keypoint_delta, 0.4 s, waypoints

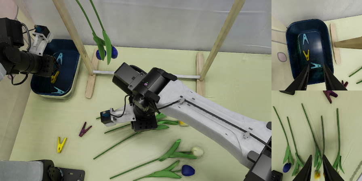R -34 618 136, -24 96 -15, -19 11 98, 28. L -328 590 334, 11 91 40, 96 0 -26, 38. Camera 715, -6 93 37, 100 6 0

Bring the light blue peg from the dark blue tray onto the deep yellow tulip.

R471531501503504503500501512 L481531555477513483466506470
